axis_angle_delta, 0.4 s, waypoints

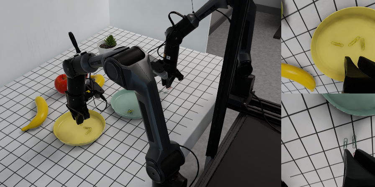R 244 -150 40, 3 4 -100, 95 -30 2, 15. L 387 225 54, 8 -2 -100, -93 35 -8, 19. Camera -249 799 776, 44 -67 -59, -83 -55 1

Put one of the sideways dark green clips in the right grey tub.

right position: 0.4 0.5 -3.1; rotation: -0.01 -0.01 1.00 3.5; gripper: 1.4
left rotation: 0.82 -0.56 -0.15 0.1; gripper: 2.0
